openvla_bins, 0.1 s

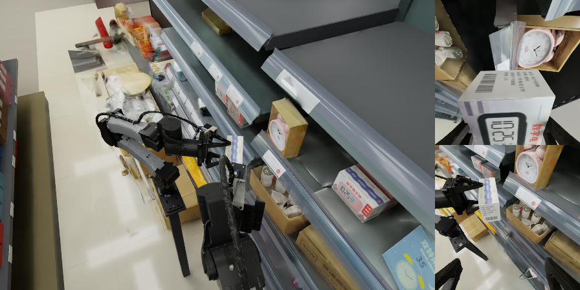R 47 123 683, 23 -28 93, 96 19 -19, 92. L 28 21 911, 99 10 -5, 4 -72 -69, 72. Camera 823, 0 -68 -73

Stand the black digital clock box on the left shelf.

128 128 128 128 128 128 255 126 124 135 126 124 124 159
